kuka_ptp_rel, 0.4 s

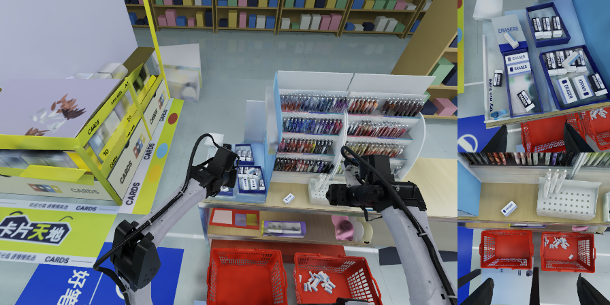R joints -5 77 86 -69 -2 0, 312 -329 266, 51 -1 -86, -5 -100 -2, 75. L joints -35 109 102 -42 -13 -16, 441 49 217, 65 -18 -74, -25 -97 2, 50. Camera -62 42 892, 68 -1 -74, -1 -100 0

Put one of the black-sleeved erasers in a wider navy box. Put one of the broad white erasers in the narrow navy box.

R: PTP_REL {A1 10.26, A2 9.68, A3 -9.71, A4 19.12, A5 10.01, A6 21.93}
R: GRIP(61.6)
L: PTP_REL {A1 -2.78, A2 10.14, A3 6.13, A4 -1.32, A5 -10.27, A6 -16.48}
L: GRIP(39.1)
